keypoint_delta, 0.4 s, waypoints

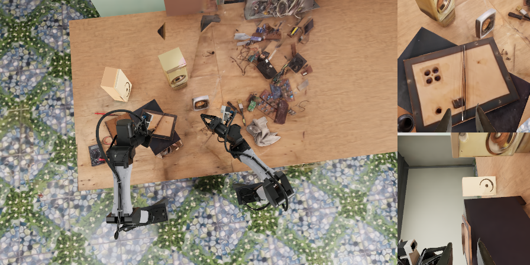R 25 1057 283, -78 11 62, 8 99 -8, 23. L -220 1002 210, 32 78 53, 88 -4 -47, 23. Camera 1307, 0 98 19, 100 0 0

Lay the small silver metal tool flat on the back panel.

R500500500500496500500505500 L498482490502496506494493511
